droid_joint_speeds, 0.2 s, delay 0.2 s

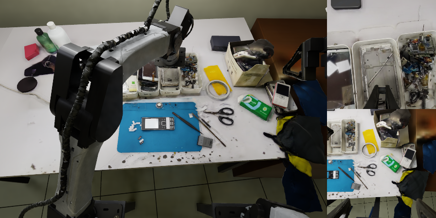R joints -13 78 98 -83 -7 -12, 281 -273 298, 47 2 -88, 2 -100 -1, 93. L joints -28 132 112 -42 -10 -22, 507 -3 70, 49 -6 -87, -7 -100 3, 12. Camera 54 14 552, 47 1 -88, 2 -100 0

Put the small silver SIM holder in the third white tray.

[0.30, 0.01, -0.45, 0.20, 0.11, -0.11, 0.65, 0.00, 0.10, 0.04, -0.05, 0.01, 0.00, 1.00]
